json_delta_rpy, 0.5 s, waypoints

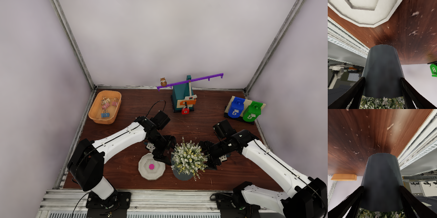R 146 -111 144, -10 63 -77, -99 -12 3, 71. L 163 12 146, -27 -58 -77, 91 -41 -2, 73. Camera -147 63 894, 62 -1 -79, 0 -100 2

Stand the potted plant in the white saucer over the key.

{"right": {"position": {"x": 29.7, "y": 82.7, "z": 15.9}, "rotation": {"roll": 4.7, "pitch": -5.3, "yaw": 9.8}}, "left": {"position": {"x": 10.4, "y": 55.5, "z": 15.4}, "rotation": {"roll": -4.6, "pitch": -4.2, "yaw": 9.1}}}
